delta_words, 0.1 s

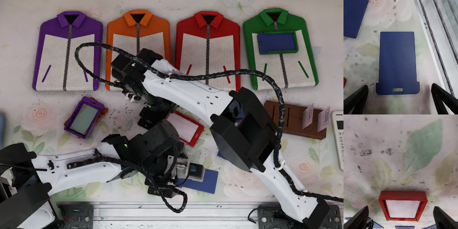R -22 841 259, 19 97 -12, 50 1 87, 90. L 10 852 109, 56 81 -15, -23 -2 -97, 90. Camera 872, -1 95 30, 100 1 0

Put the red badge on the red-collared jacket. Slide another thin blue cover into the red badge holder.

R left 3 down 10 away 2 tipaway 1 tipleft 1 open 1 L right 3 down 3 away 3 tipaway 1 tipright 1 open 1
